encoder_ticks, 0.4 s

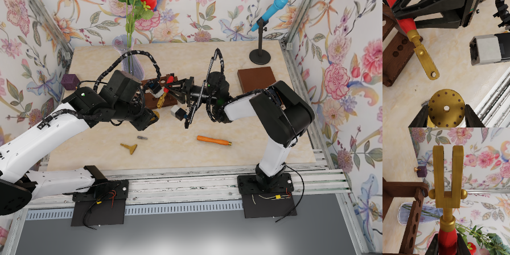R joints 33 100 40 58 -39 -90, 312 36 201, 30 95 -2, 1 2 100, 19. L joints -46 65 63 -54 3 2, 195 93 210, 37 -43 -83, -75 -66 1, 43. Camera -191 -34 829, 47 -1 -88, -4 -100 -1
2426,3183,2508,2706,1607,1022,19,1528,2790,2762,1431,2080,2076,43

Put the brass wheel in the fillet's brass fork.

2426,3183,2508,2706,1607,1022,0,1531,2801,2776,1444,2093,2080,41
